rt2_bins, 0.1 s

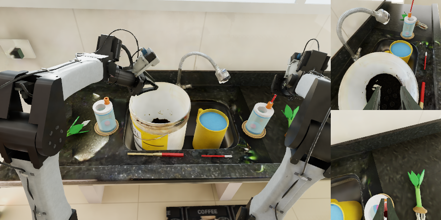R 457 -468 234, 74 -25 -62, -33 -94 -1, 5. L 439 8 260, 30 -81 -51, -95 -32 -5, 30. Camera -120 6 702, 70 -6 -71, -4 -100 4

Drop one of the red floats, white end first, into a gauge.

0 128 128 123 129 130 128 255 128 128 128 128 128 128 171
